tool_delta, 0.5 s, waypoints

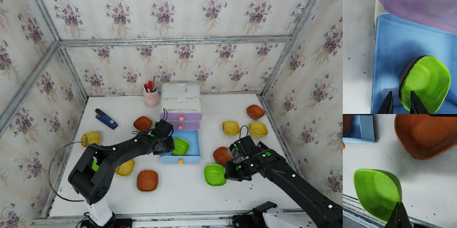R 238 784 307, -33 93 13, 94 34 -1, 2. L -15 815 461, 28 88 39, 93 -34 10, 26. Camera 877, 0 77 64, 100 0 0

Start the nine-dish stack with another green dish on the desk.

R500503525510501505498 L499499501500501500474
